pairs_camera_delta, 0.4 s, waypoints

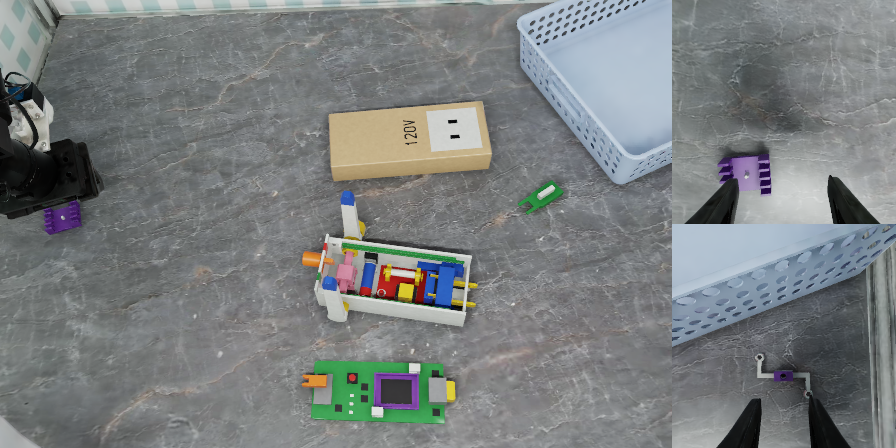R 538 -61 734, 5 -15 99, 100 -7 -6, 34. L -337 -43 809, 7 14 99, 97 -26 -3, 64. Camera 713, -9 -47 -88

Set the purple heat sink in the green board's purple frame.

R: position x=+0 y=+0 z=+0 rotation rx=+0.0 ry=+0.1 rz=+0.0 grip=+1 | L: position x=-30 y=+16 z=-5 rotation rx=-2.1 ry=-5.3 rz=-1.3 grip=+1
